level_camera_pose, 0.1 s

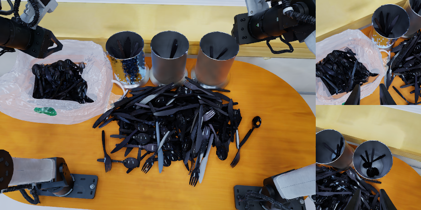R 206 420 453, -16 76 63, 97 2 23, 25. L -279 424 421, 30 80 52, 88 -1 -48, 26. Camera 711, -2 87 49, 100 2 0
R552605363484576563597502523025 L430606355530580552588499452026

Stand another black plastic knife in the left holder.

R555605358486578561597501522026
